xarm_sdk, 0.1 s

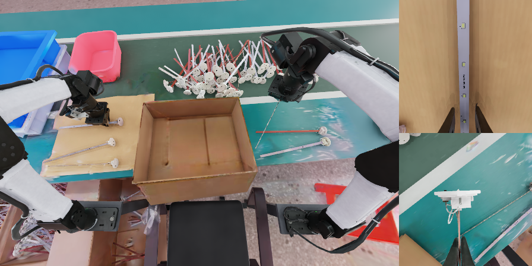R 424 -298 157, 20 -27 -94, -51 -85 13, 2. L 381 433 24, -3 13 -99, 100 9 -2, 22. Camera 96 1 613, 37 1 -93, 1 -100 -1
right.set_servo_cartesian([423.7, -298.3, 156.9, 172.1, -17.9, -28.8])
right.set_gripper_position(18)
left.set_servo_cartesian([381.1, 433.2, 24.3, -179.0, -7.8, 94.8])
left.set_gripper_position(204)

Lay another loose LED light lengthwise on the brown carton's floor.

right.set_servo_cartesian([410.9, -266.0, 174.0, 174.0, -18.1, -20.4])
right.set_gripper_position(0)
left.set_servo_cartesian([381.0, 433.2, 24.5, -178.9, -7.9, 94.8])
left.set_gripper_position(0)
